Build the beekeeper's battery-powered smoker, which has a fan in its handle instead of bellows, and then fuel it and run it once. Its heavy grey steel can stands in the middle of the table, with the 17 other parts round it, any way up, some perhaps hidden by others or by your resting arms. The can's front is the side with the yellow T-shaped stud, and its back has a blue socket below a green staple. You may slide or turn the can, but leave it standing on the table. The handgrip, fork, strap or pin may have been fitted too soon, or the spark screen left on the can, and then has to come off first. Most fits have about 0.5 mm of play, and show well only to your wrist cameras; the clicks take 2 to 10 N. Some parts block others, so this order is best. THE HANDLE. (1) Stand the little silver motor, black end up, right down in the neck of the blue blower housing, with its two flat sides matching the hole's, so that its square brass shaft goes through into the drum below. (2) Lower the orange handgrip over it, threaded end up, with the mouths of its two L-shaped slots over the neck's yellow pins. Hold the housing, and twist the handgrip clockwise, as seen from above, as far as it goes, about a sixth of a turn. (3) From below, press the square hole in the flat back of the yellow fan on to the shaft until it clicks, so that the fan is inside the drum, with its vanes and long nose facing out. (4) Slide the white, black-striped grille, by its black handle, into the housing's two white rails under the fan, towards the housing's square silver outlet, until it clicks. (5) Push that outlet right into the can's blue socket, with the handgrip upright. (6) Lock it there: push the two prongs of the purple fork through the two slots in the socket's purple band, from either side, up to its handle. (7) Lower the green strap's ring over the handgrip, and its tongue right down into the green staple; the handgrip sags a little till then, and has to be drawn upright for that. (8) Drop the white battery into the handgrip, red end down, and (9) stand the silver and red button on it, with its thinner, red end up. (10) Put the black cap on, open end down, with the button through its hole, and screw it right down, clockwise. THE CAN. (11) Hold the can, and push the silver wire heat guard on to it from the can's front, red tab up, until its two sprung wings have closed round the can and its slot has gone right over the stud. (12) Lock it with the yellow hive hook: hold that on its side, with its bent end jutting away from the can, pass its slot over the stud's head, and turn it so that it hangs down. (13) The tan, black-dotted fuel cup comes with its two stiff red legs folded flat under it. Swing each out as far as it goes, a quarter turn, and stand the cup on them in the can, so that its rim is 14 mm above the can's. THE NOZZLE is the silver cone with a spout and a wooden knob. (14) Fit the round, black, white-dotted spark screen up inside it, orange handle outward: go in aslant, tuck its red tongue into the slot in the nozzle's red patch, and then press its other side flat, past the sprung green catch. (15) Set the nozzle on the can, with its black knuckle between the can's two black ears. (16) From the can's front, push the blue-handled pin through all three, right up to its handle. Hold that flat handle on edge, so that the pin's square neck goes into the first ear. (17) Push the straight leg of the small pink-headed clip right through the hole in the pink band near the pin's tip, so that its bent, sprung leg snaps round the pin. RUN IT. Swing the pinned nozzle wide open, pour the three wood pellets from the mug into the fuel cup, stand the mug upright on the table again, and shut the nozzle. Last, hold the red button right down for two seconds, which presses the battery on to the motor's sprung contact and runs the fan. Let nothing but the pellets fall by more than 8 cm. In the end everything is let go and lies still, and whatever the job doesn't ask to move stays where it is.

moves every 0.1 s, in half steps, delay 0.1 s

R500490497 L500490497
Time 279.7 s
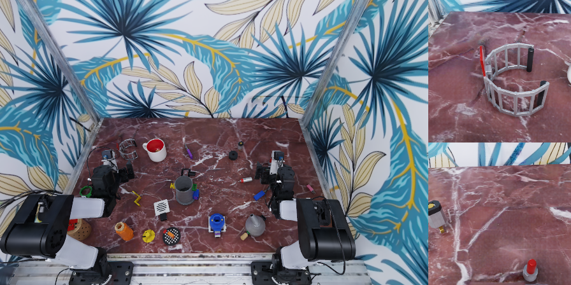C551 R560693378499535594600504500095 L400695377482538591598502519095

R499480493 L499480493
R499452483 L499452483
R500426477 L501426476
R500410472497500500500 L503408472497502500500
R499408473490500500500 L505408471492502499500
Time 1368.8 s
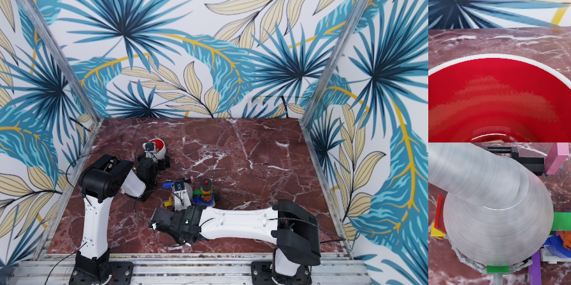C551 R476687327487575564598499522024 L434711404500525597600498501094

R500498500500500500491
R501500502500500500491
R500500500500500500492
R500500500500500500495
R500500500500500500495
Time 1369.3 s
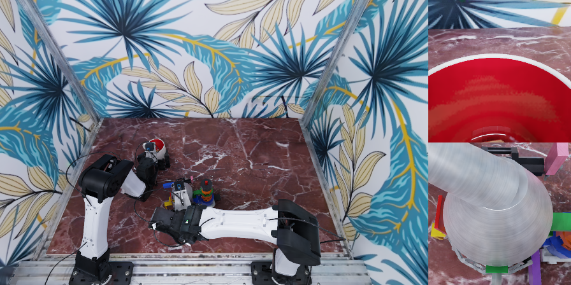C551 R476687327487575564598499522016 L434711404500525597600498501094

R500500500500500500506
hold
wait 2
R500490503
R499482506498500501500
R498474507
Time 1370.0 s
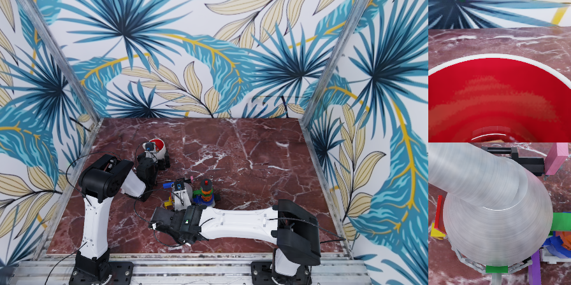C551 R476687327487576564598499522016 L434711404500525597600498501094

R498468510
R497462513
R495458517
R494456518
R494454521505502506500
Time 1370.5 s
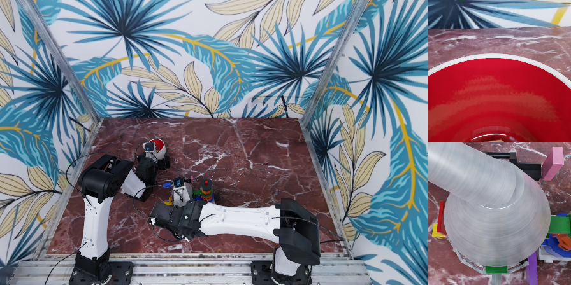C551 R476685327487578562597498522016 L434711404500525597600498501094

R492454522505502506500
R492452525507502505500
R494458521507502505500
R494468518507502505500
R496478514508502504500
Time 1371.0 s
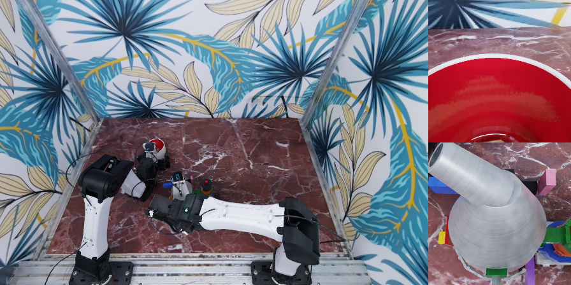C551 R475680329487578561597499522016 L434711404500525597600498501094

R496480514507502505500
R494478512507502505500
R494478512507502505500
R494478512508502507500
R494478512508502507500
R494480512508502507500
R494480512508502507500
R494480512508502507500
R496480514508502507500
R494480512508502507500
R494468521509502505500
R490456529509502505500
R489446537511502507500
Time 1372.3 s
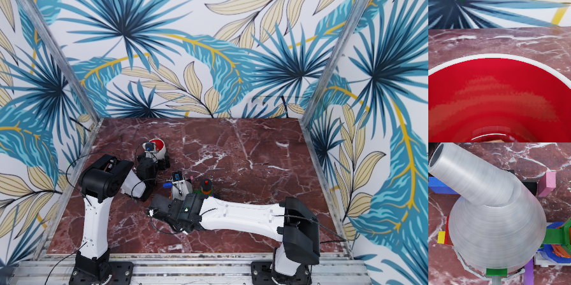C551 R475680329487578561597498523016 L434711404500525597600498501094

R487444544509502505500
R488454543508502504500
R487458544507502502500
R488462546507502502500
R487466547507502502500
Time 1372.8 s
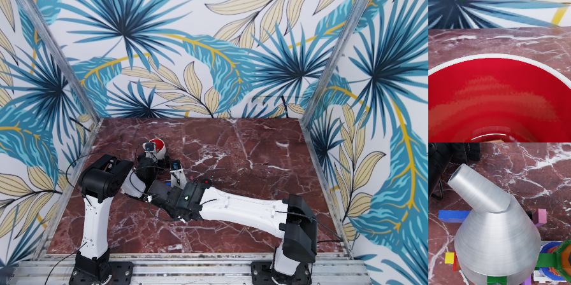C551 R474672335486577562597499523016 L434711404500525597600498501094

R488470548505500503500
R486472550
R486476553
R484478554
R484484554
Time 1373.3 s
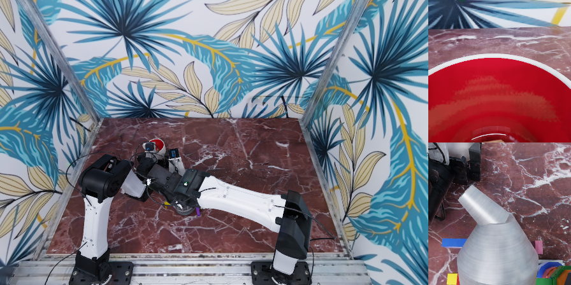C551 R472667343486576563597499522016 L434711404500525597600498501094

R485488551
R484492554
R484496554
R484500554
R484504554
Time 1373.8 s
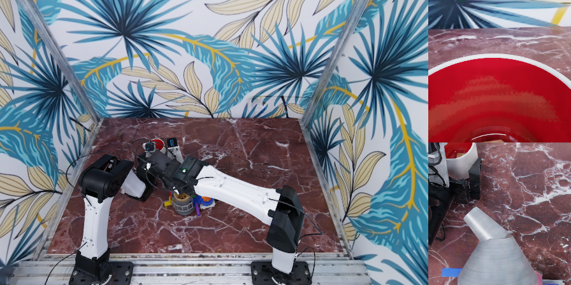C551 R470664352486576564598500522016 L434711404500525597600498501094

R484508554
R483512555
R483516555
R483520552
R486518540
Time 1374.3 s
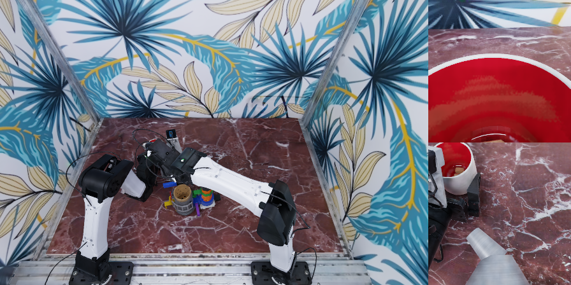C551 R468664359486575564598500522016 L434711404500525597600498501094

R486520534502498499500
R487522531
R486524534
R488522530
R490522526
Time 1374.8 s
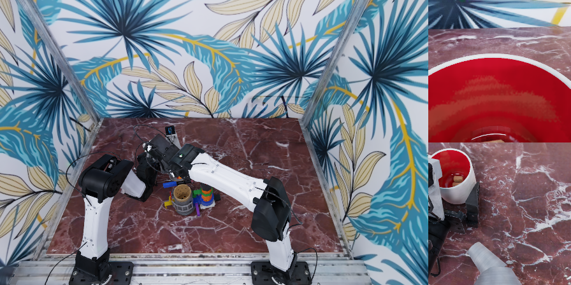C551 R467666365486575565598499522016 L434711404500525597600498501094

R492524525
R490526526
R490526529
R490526526
R491524520
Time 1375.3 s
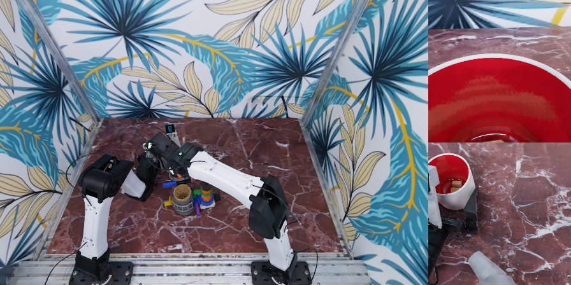C551 R466667368486574565598499521016 L434711404500525597600498501094

R493522513
R493520511
R493518511
R494518512
R494518512
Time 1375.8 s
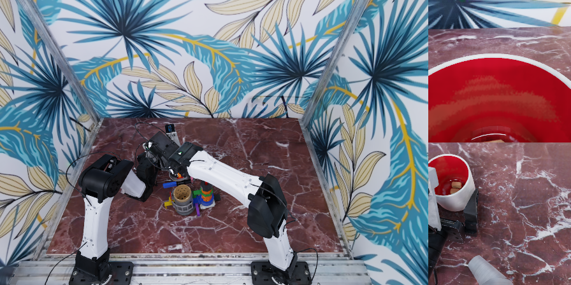C551 R466668369486574565598499522016 L434711404500525597600498501094

R496518511
R495518509
R495518509
R495518509
R495518509
R495518509
R495516509
R497514505
R497510500
R497508497
R497508497
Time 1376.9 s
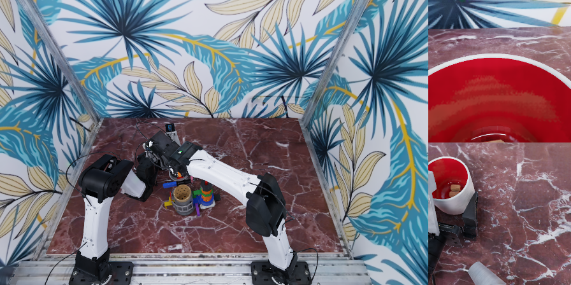C551 R465669371486574566598500521016 L434711404500525597600498501094

R497508497
R499508496
R499508496
R499508496
R499506496
R499508496
R499506496
R499506496
R499510498
R498514501
R497518505496498498500
R496520508
R496520508
R497520505
R497516500
R497514497
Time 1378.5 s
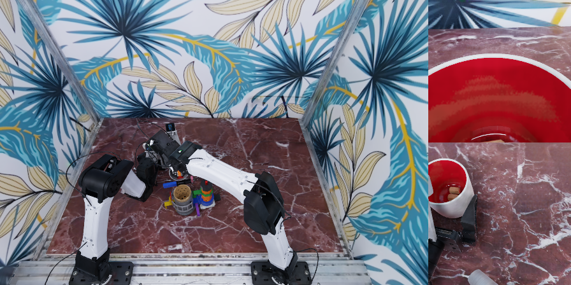C551 R465671373486574566598500522016 L434711404500525597600498501094

R499512496
R499512496495498497500
R499512496493498498500
R498512494493498498500
R499512493
R499510493
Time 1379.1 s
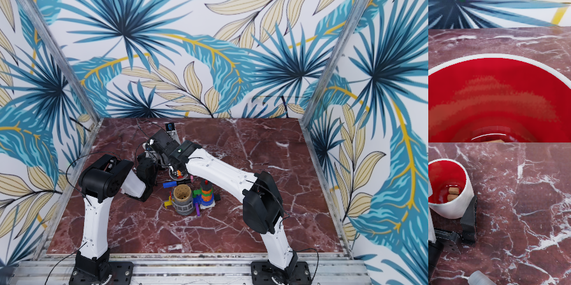C551 R465671374486574565598500522016 L434711404500525597600498501094

R499510493
R499510493
R501510492
R501510492
R501510492
R501504494497500500514 L500500500500500500476
R499500498500500500514 L500500500500500500476
R499500498500500500510 L500500500500500500487
R499498496 L500500500500500500488
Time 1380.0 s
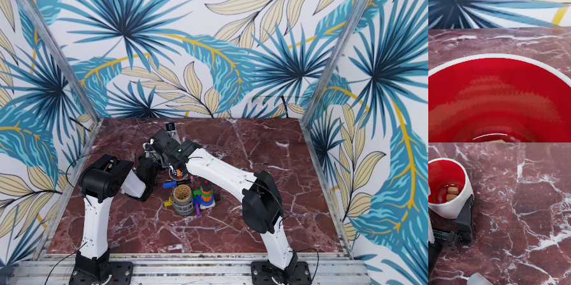C551 R465672374486575565598500522029 L434711404500525597600498501083

R499498496 L500500500500500500488
R499498496 L500500500500500500488
R498498494
R499498496
R499498496
R499498496
R499498496
R499498496
R499498496
R499498496
R499498496
R500492490 L500492500
R503486487 L500482500
R511472476498498501500 L500460500
R517458461498496501500 L500438500
R532438438498486504500 L500404500
R545422419495476507500 L501370504506500498490
R561414410493464511500 L507338497511502501490
